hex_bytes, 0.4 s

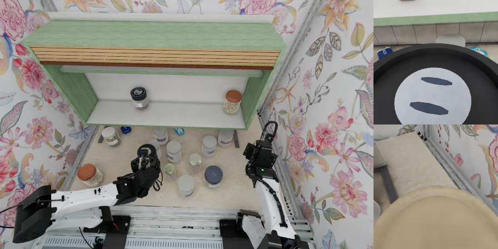R 358 704 412, 44 53 72, 86 -2 -51, 86. L -186 726 383, -4 30 95, 100 6 2, 81. Camera 891, 0 78 63, 100 0 0

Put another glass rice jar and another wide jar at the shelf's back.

99C5DF7438688077B984AA3A83498F8607FD7DF95D
